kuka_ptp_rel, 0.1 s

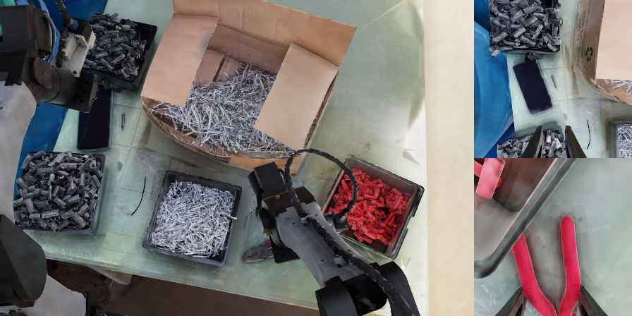R joints 34 104 58 -45 9 99, 256 -88 15, 7 -14 -99, -90 -43 0, 53. L joints 19 97 89 -57 9 19, 394 338 203, 45 -2 -89, -3 -100 0, 24. Camera 51 -32 896, 37 9 -92, 24 -97 0

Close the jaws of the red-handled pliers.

R: GRIP(52.3)
L: GRIP(23.9)
